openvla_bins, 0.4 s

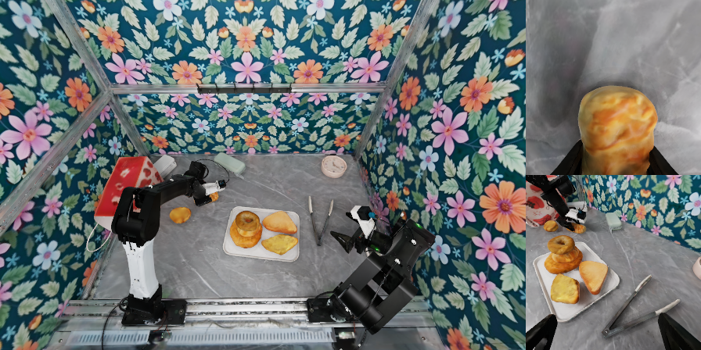R 262 163 731, -67 -28 68, 70 -55 46, 92. L -263 102 1030, 8 31 95, 38 87 -31, 52. Camera 884, 0 -63 -77

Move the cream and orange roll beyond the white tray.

128 128 128 128 128 128 255 139 118 118 128 129 127 130
